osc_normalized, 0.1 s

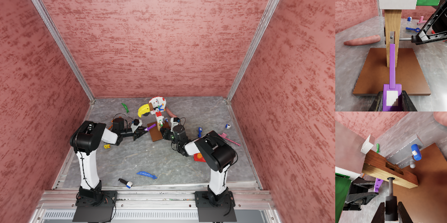R 377 -28 90, 67 64 -37, 24 -66 -71, 14. L 398 90 54, 33 -90 -28, -94 -34 0, 23. Camera -124 -60 889, 64 0 -77, 0 -100 0

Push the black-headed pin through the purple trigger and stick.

[0.000, 0.000, 0.000, 0.000, 0.000, 0.000, 1.00, 0.001, -0.004, -0.002, 0.000, 0.000, 0.000, 1.00]
